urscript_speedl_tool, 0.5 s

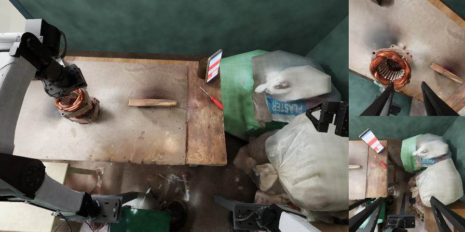R 379 388 153, 3 86 51, 100 0 -6, 95. L -334 514 292, -10 98 16, 88 1 47, 56. Camera 702, 0 93 36, 100 0 0

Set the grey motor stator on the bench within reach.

speedl(in_tool([0.000, 0.000, 0.000, 0.00, 0.00, 0.00]), a=5) # right
rq_move(0) # right
speedl(in_tool([-0.002, 0.002, 0.091, -0.02, -0.01, 0.01]), a=5) # left
rq_move(105) # left
